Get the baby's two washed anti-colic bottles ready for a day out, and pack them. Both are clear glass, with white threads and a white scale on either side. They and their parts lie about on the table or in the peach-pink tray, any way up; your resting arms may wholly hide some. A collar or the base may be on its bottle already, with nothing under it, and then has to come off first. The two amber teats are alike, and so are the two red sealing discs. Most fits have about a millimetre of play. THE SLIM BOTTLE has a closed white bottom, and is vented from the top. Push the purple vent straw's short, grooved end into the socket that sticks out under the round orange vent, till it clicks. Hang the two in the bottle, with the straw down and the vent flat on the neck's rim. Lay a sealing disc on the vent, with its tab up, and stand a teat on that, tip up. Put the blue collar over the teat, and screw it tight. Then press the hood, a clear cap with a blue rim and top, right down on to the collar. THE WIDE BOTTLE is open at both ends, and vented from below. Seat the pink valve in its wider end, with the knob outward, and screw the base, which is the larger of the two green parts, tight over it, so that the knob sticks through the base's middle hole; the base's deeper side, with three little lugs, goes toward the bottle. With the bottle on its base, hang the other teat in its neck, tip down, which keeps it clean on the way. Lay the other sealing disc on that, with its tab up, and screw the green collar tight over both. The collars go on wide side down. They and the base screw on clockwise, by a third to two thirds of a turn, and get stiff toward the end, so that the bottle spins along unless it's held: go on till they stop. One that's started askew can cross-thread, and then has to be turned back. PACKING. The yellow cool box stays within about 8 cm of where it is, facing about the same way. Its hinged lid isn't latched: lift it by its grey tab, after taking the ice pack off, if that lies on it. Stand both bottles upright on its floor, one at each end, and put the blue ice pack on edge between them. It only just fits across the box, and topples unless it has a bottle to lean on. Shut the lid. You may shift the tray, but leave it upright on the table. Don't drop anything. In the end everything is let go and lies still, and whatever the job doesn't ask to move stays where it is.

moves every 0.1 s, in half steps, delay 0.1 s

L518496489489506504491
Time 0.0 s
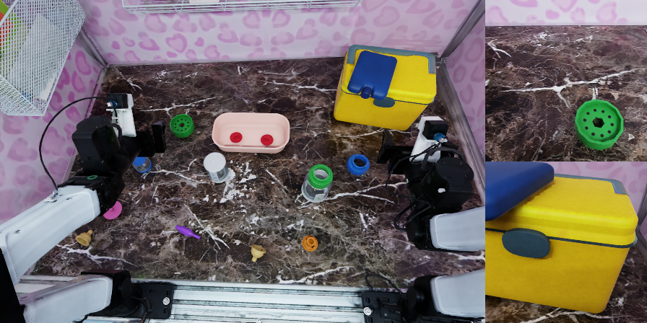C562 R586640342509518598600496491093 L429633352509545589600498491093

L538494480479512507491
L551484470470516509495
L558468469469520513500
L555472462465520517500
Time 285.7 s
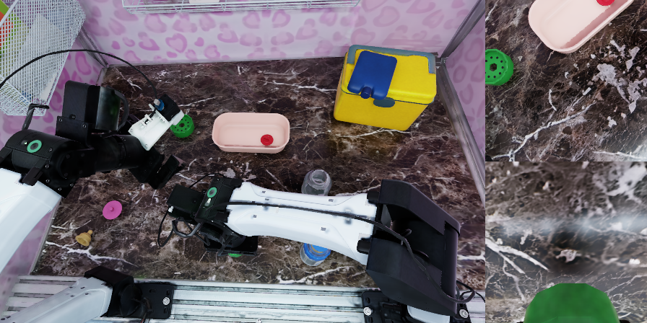C562 R485657282495600495599505490053 L452616324533583545569511428091

R487534504505494493490 L470492511493482515500
R489530504505494495490 L472492512494484513500
R491530505505494495490 L474492510494484513500
R493530503505494495490 L476492510496484512500
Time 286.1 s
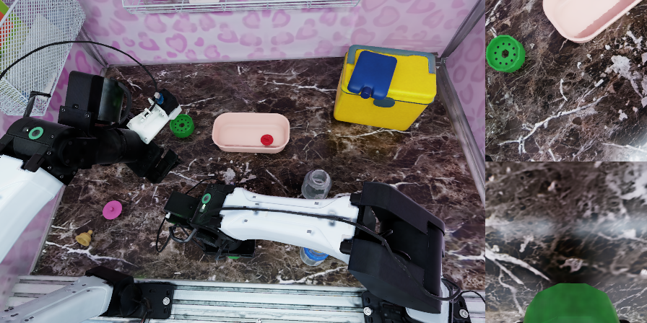C562 R484661282496600495600503492053 L450616326526586544572513432091

R496532501503496492490 L476492510496484512500
R500534502503496492490 L476492508496486512500
R502530502503498492490 L481490507496488510500
R502526502503498492490 L483492503497490508500
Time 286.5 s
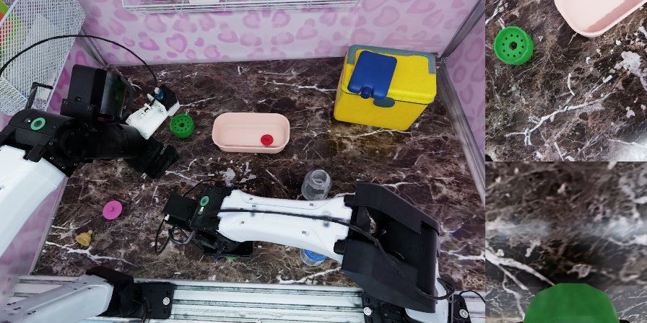C562 R482662282496600496600504493053 L448616327521588543575514435091

R506524501501498492490 L486492502499492506500
R506524499502498490490 L488492500499494506500
R506524499502498490490 L490492500499494504500
R508524499502498490490 L490492500499494504500
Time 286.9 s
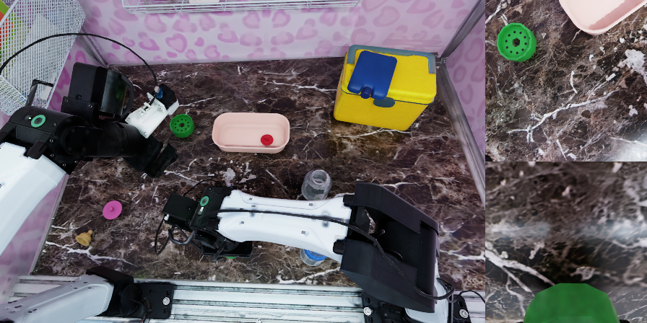C562 R482663282496600497600504493053 L447616327519588543575515436091

R506518499501498492490 L492494501499494504500
R504508501 L494496501
hold
hold
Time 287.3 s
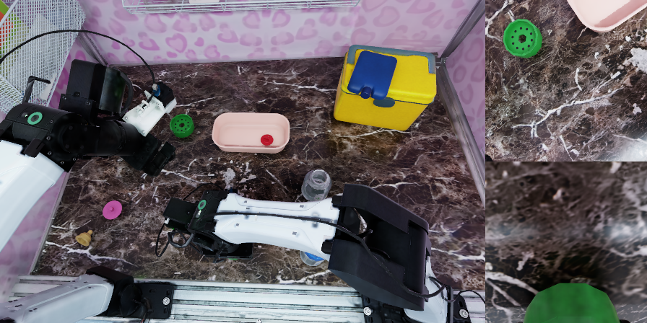C562 R483666282499600497600501494053 L446615328517589543577516438091

hold
R500502500
R500506500
R500508500
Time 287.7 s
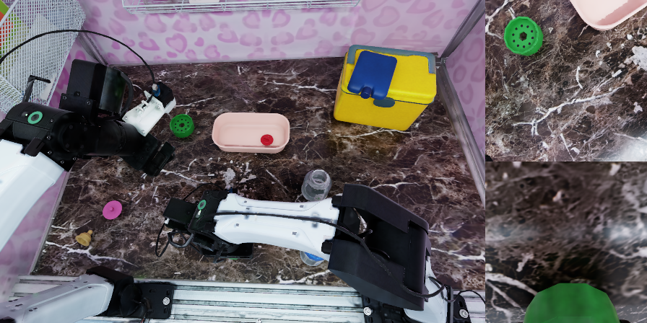C562 R483666282499600497600500494053 L446615328516589543577516438091

R498510500
R498510500
R498512500
R498514502
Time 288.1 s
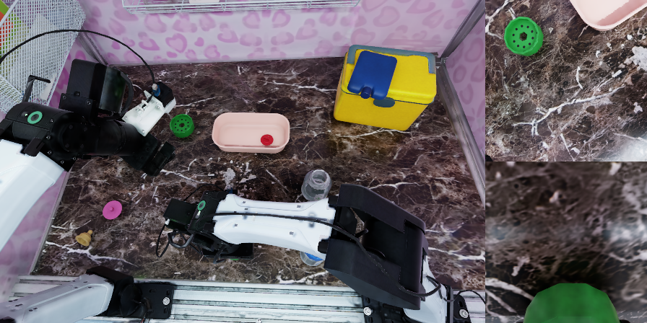C562 R483667282500600497600499495053 L446615328516589543577516438091

R498516500
R500518500
R502520498
R502520498
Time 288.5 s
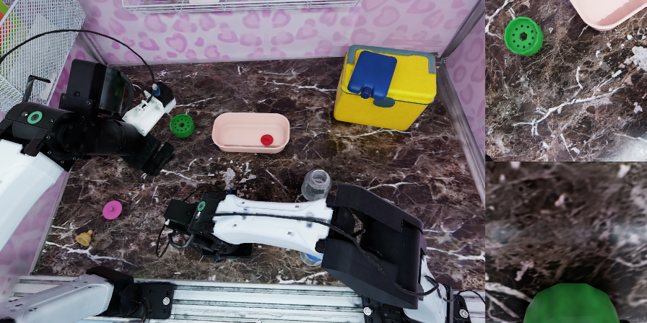C562 R483668282500600497600500495053 L446615328516589543577516438091

R502522498
R502522498
R500500500
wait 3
R500500500500500500516
R500500500500500500516
R500500500500500500515
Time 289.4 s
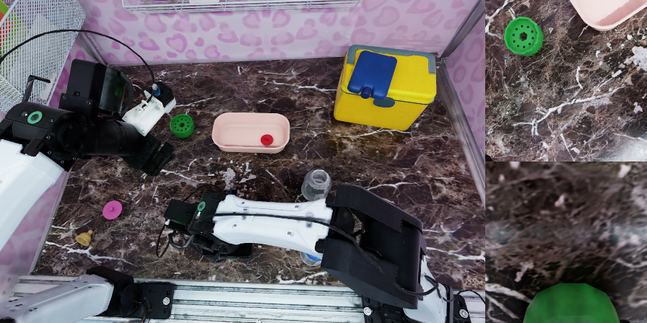C562 R483668282500600497600500495060 L446615328516589543577516438091

hold
hold
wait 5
R502476500500500500526 L477518492493502503460
R502454500502498500526 L454536482487504504460
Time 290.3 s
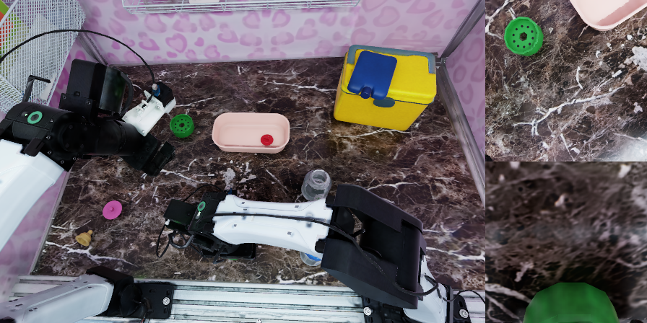C562 R483668282500600497600500495074 L446615328516589543577516438082

R502444502502498502514 L449544478483506505460
R511426506507494505500 L445558465477510506480
R521410509511492510500 L448562455475514506490
R522402512512490512500 L448562455473512506500
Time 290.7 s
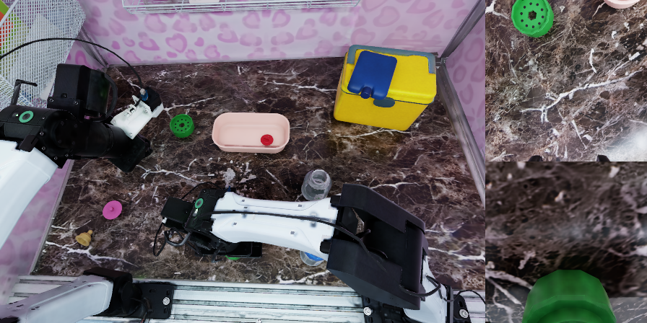C562 R483663283500600498600499496092 L437619327512591539577515439033

R532404515516486515500 L447566451473514506500
R546416518518484511500 L447566451471516505500
R553424521520482511500 L444572448469516505500
R550420526522480514500 L442572448467516505500
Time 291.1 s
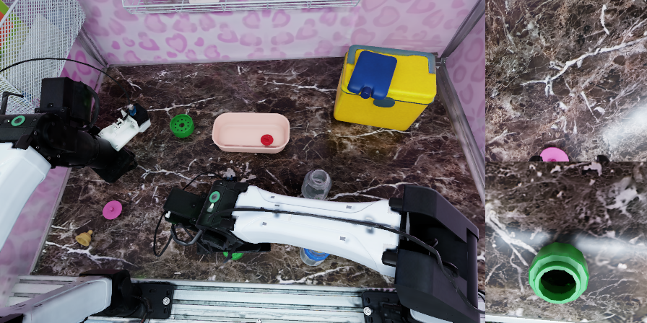C562 R487650284493600505600507504092 L426627323509595529576512436033

R550416530524478516500 L444572448467516505500
R548416532525478518500 L445570449469516503500
R548416532527476521500 L448570447469516503500
R546416532527474521500 L446566447469516503500
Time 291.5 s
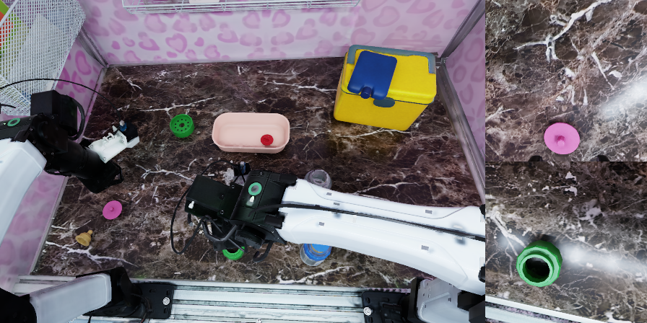C562 R495639287486598514598512516092 L415636319506599516574507433033

R540420531527476521500 L449560451471514503500
R537420532527476521500 L456554456475514504500
R540422531529474521500 L462550459477512504500
R538424530527476521500 L468544462479510505500
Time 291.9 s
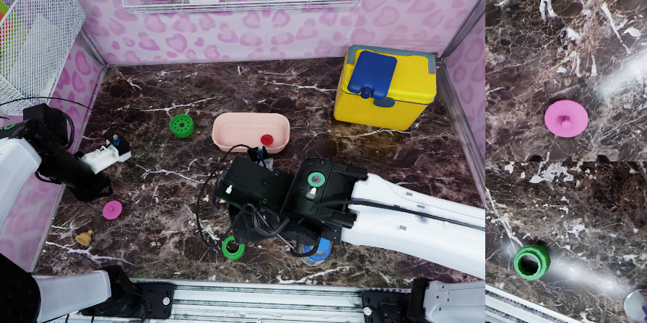C562 R502627291475594522594518529092 L407643315504600505571501430033

R538420530529474523500 L475536466481508503500
R536418530529472523500 L481532467484508501500
R533428524527472523500 L487526468486506500500
R535442522528468525500 L495522469486504498500
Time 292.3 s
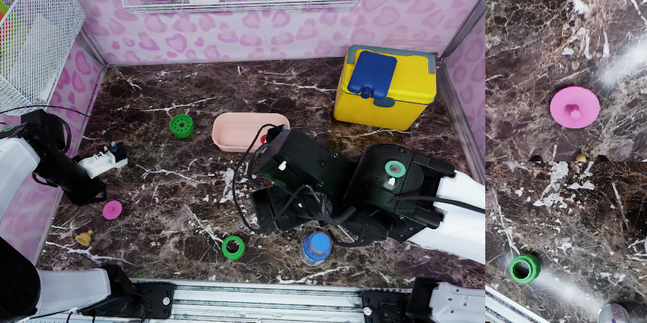C562 R511616296465589531589520541092 L402647314501600500569499428033

R539456522532464527500 L502518472488504498500
R543490525534460530500 L506516473488502496500
R536510526537458534500 L506516473488502496500
R511510520531462531500 L508516473488502496500
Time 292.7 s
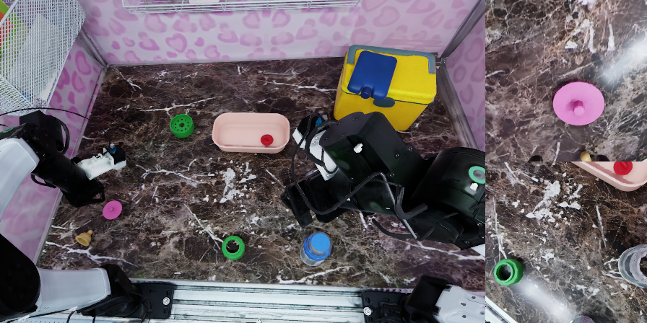C562 R522615300456582537582521553092 L401648313500600500568500427033

R499510520533460532500 L506514477490502496500
R494510523537458534500 L505508483492500497500
R504520523537462532500 L502504488
R507522521539460533500 L503500492
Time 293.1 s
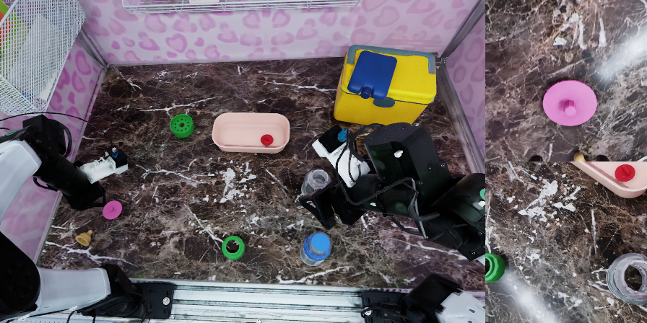C562 R529625303445575537574523563092 L401649311501600497568497426033

R504516523543458535500 L503500494
R504514523543458535500
R507514521545458534500
R505512521549454534500
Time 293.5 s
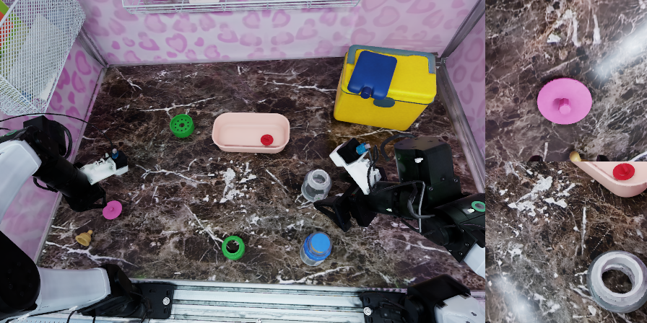C562 R536637307434566537565524572092 L402650311502600495568495427033

R509514522548456532500
R511518518550456530500
R511514518552456531500
R514512516552460529500
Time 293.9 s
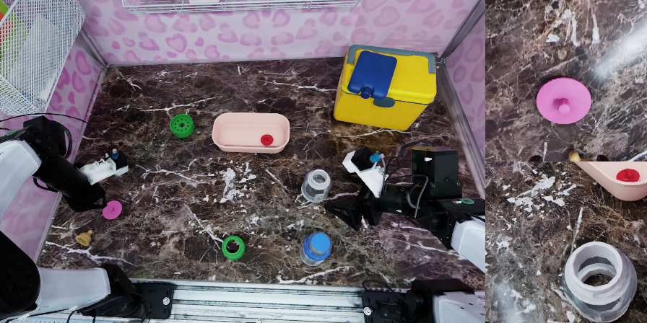C562 R542647310423554534553524582092 L402650310502600495568495427033

R504494511547466524500
R503486509547470522500
R503486505543474521500
R507494505535478520500
